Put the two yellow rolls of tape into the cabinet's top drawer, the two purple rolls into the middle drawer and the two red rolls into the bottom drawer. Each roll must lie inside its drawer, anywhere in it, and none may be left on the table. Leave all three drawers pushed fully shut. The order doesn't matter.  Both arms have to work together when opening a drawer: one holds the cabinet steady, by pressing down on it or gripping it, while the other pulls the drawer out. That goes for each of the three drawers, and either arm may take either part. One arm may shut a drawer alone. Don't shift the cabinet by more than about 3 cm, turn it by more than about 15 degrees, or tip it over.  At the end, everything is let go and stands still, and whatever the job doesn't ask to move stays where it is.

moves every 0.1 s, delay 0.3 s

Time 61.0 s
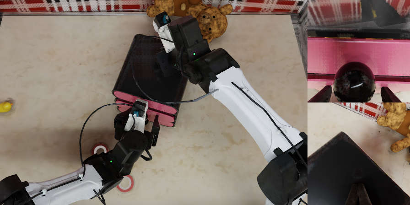C568 R512674358467574559587500550000 L498696323528542586595500469071

R502515497495500498500 L502505502
R502515497495500498500 L501505502
R502515497495500498500 L501504502
R503515497496501497500 L501502502
R503515497496501498500
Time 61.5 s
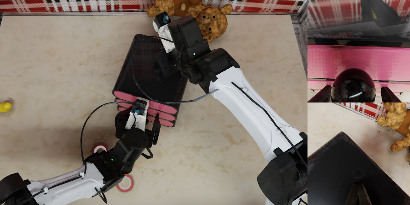C568 R512674358467574559587500550000 L499696324528542586595500469071

R503515497495501498500 L500499501
R502515497495500498500
R502515497495500498500
R502515497495500498500
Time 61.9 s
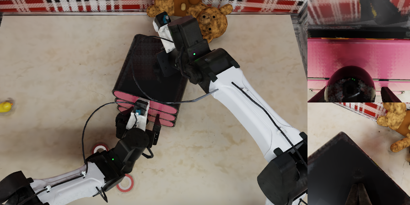C568 R512674358467574559587500550000 L499697324528543586595501469071

R502515497495500498500
R502515497495500498500
R502515497495500498500 L493497491502498499500
R502515497495500498500 L487496482502496499500
R502515497495500498500 L468516448487497506500
R502515497495500498500 L453534418470499513500
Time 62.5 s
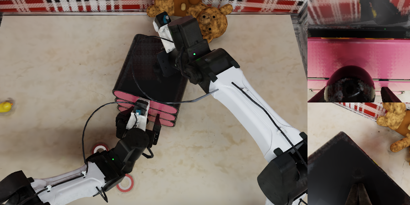C568 R512674358467574559587499550000 L499697324528542586595501469071

R502515497495500498500 L443545412456505515509
R502515497495500498500 L434557419446509518509
R502515497495500498500 L430560442451507518505
R502515497495500498500 L432554457459506517500
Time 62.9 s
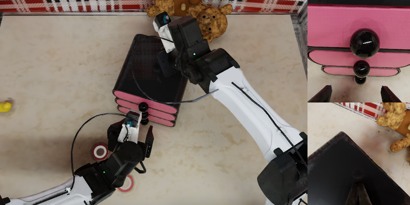C568 R512674358467574559587499550000 L493697312528550582595499468073

R502515497495500498500 L446543468471505514500
R502515497495500498500 L457533477480504511500
R502515497495500498500 L474526484489503507500
R502515497495500498500 L485522492494501504500
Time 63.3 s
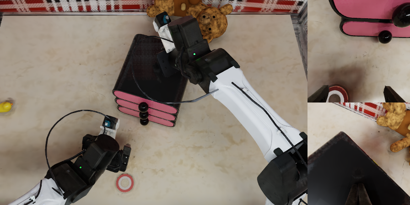C568 R512674358467574559587499550000 L474707303522578558595496468080

R502515497495500498500 L491525488494501504500
R502515497495500498500 L492526485493501505500
R502515497495500498500 L493520484493501504500
R502515497495500498500 L493514485494501504500
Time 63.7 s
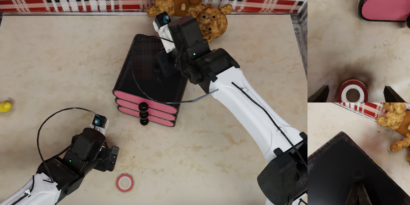C568 R512674358467574559587499550000 L467713303518583552595498469080

R502515497495500498500 L494509487495501503500
R502515497495500498500 L494509486495501503500
R502515497495500498500 L493509485495500503500
R502515497495500498500 L493510485494500503500
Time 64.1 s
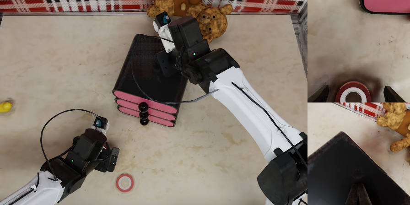C568 R512674358467574559587499550000 L466717303517584551595499469080

R502515497495500498500 L494508486495500503500
R502515497495500498500 L496505490496500502500
R502515497495500498500 L497503493497500502500
R502515497495500498500 L498501496
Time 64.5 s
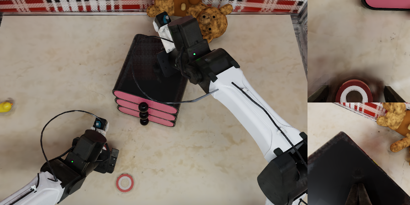C568 R512674358467574559587499550000 L465718301517585549595500469080

R502515497495500498500
R502515497495500498500
R502515497495500498500
R502515497495500498500
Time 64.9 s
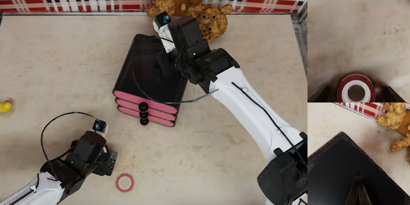C568 R512674358467574559587499550000 L464719299515587547595501469080

R502515497495500498500
R502515497495500498500 L500499501501500500461
R502515497495500498500 L500499501501500500461
R502515497495500498500 L500499501501500500479
